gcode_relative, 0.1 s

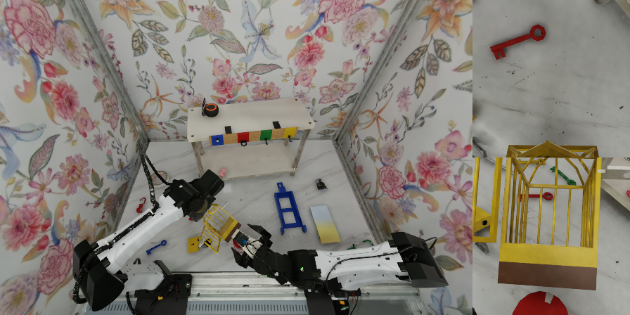R 121 16 160, 66 60 -45, 75 -61 28, 91. L 233 166 180, 39 5 -92, 72 -63 28, 16. Camera -110 31 878, 64 1 -77, 0 -100 -1

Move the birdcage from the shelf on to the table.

T1 G91 G1 X-0.4 Y-0.4 Z0.0 A0.0 B0.0 C0.0 S92.6
T2 G91 G1 X0.2 Y-0.4 Z0.1 A0.0 B0.0 C0.0 S0.0
